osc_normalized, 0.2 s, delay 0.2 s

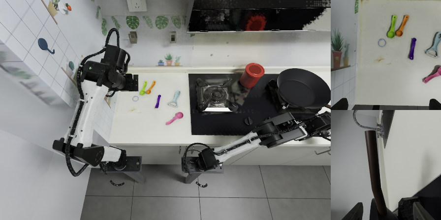R 202 -849 114, 37 -91 -19, -22 11 -97, 59. L 275 152 303, 48 -1 -88, 1 -100 2, 94. Camera -168 -45 887, 48 3 -88, 2 -100 -2

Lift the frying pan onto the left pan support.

[0.015, -0.036, -0.006, 0.000, 0.002, 0.003, -0.28, 0.000, 0.000, 0.000, 0.000, 0.000, 0.000, -1.00]
